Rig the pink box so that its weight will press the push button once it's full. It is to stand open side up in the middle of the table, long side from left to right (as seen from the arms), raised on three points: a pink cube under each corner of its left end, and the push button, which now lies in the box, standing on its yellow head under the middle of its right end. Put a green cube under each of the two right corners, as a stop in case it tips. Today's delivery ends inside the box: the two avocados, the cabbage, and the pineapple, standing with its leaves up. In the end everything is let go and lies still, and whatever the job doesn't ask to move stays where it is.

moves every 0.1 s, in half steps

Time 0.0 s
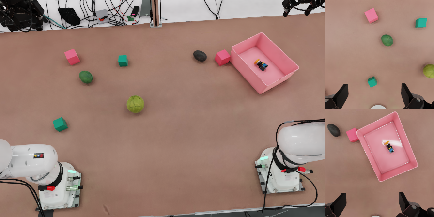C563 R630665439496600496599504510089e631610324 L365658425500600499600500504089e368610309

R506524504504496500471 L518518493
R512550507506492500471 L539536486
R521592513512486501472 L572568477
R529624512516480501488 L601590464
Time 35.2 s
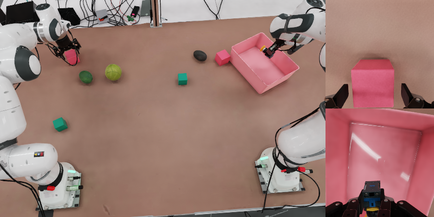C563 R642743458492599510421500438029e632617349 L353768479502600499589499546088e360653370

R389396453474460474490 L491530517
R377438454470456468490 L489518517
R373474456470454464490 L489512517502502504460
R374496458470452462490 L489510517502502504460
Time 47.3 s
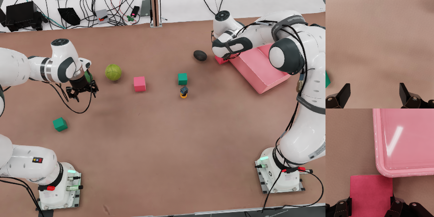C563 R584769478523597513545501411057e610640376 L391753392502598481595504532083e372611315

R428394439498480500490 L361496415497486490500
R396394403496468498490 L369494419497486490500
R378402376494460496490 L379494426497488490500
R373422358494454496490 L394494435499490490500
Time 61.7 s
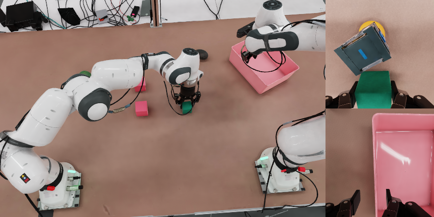C563 R611738443511599506587487548048e627613339 L526774391501597474600501509064e427670351

R508604507 L498498500500500500517
R509612509 L498476500
R511606509 L498454500
R511584509 L484420505
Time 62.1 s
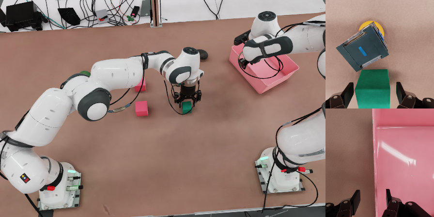C563 R611752444511599506587488548048e627616347 L527771392502597474600501509074e426668351

R511566509 L467392510500496500500
R510542507 L418396525502488500500
R509528509 L373408536504482500500
R508516507 L335438543504476502514
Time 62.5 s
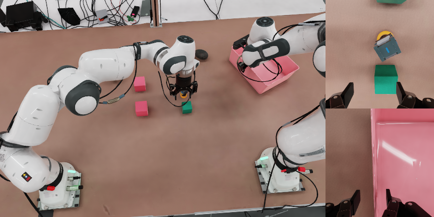C563 R612759444511599506587488548048e627618352 L517757398502598478599501513074e419655351

R506510506 L317460542504474500514
R506508506 L313478538504472498514
R506508506 L317488536504470498500
R506508506500500500460 L321492539504470498500
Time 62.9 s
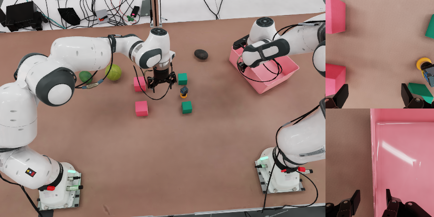C563 R612759444511599506587488548048e627618352 L493754406502598482597503524088e405640350

R506508506500500500460 L327490541506472496500
R506508506500500500460 L333488545506472494500
R504506506500500500469 L337486548506474494500
R500504504500500500486 L338484550506474494500
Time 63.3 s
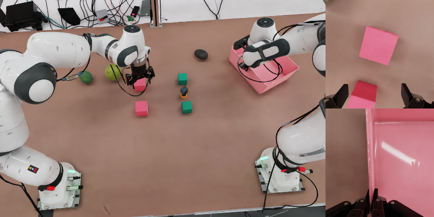C563 R613760444511599506587488548008e627618353 L465754414501599486592504539088e394630346

R498500504500500500493 L340482552508474495500
L344482554508474495500
L346482554508474495500
L348482556508474493500
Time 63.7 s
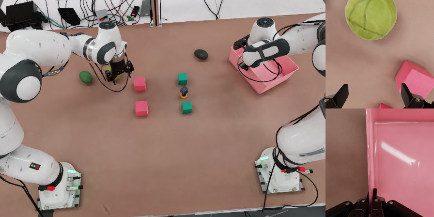C563 R613760445511599506587488548005e627619353 L435754423500600490585505553088e385624342

L350482560508476493500
L350484562508476495500
L350484564510476495500
L358484563510476495500
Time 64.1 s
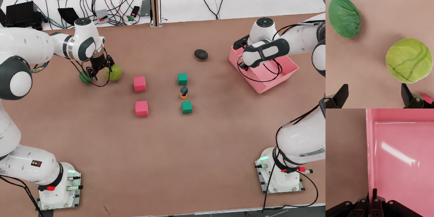C563 R613760445511599506587488548005e627619353 L409753431499600494577505564088e378622341

L364484563510478497500
L380484558508480497500
L394484555508484497500
L414484553508488497500
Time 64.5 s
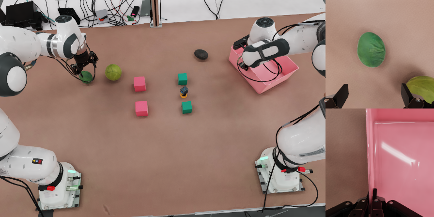C563 R613760445511599506587488548005e627619353 L391753437499600496569504572088e374621341

L429484552508490497500
L449484549508494497500
L461484546506496496500
L479486541506498496500
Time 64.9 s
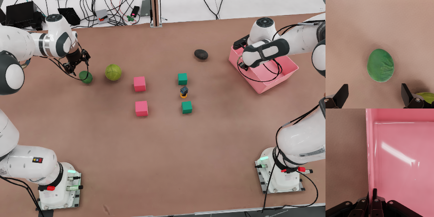C563 R613760445511599506587488548005e627619353 L380752439498600497565503576088e371621341

L492488538504500496500
L500490534504502496500
L504490534504502496500
L504490534504502496500
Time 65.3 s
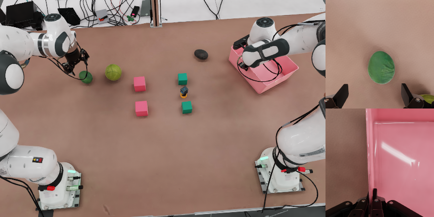C563 R613760445511599506587488548005e627619353 L379752440498600498564503577088e371621341

L504490534504502496500
L502492530
L503500520
L505506512
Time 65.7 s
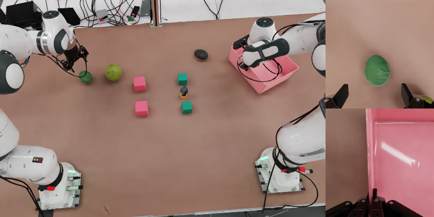C563 R613760445511599506587488548005e627619353 L378750444499600500565501576088e371622342

L508510505
L508508501
L506504500
hold
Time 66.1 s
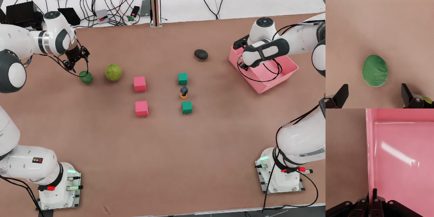C563 R613760445511599506587488548005e627619353 L379751444500600499565501576088e371623343

L498496498
L498496498
L498496496
L498496496
L500496496
L500496496
L500496496
L500496496
L500496496
L500496496
L500496496
L500496496
R500474498 L498514496500490500500
R500448498 L498530496500480500500
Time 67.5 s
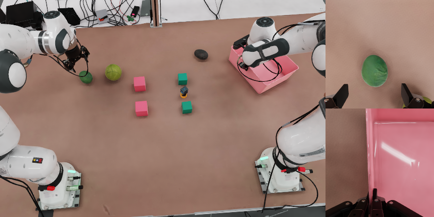C563 R613760445511599506587488548005e627619353 L379751445500600499565501576088e371623343

R487412491500496500496 L496564496500474500500
R473382486502490500496 L496596498500472500500
R438370468502478500496 L498614502502478502500
R413370452504470500496 L500620506502486502500
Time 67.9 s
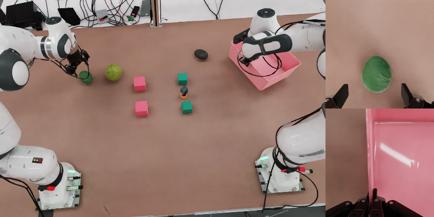C563 R610749444511599504587488548005e627616347 L378758443500600499556501583088e371625346

R388394437502464500496 L501604508502492502500
R377418426502460500496 L501586508502494502500
R373448420502456500496 L501562510504494500500
R375466418502456500496 L501544512504494500500
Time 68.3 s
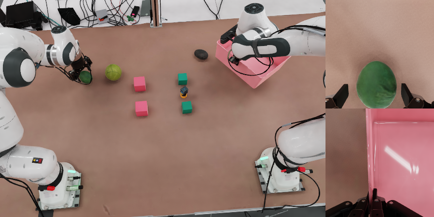C563 R588735434510599506576488564005e623612334 L378771443500600498555502584088e372630352

R377478420502454500496 L501530512504496500500
R379482422502454500496 L501522512
R379484424502454500496 L501518512504496502460
R377484424502456498496 L501518512504496502460
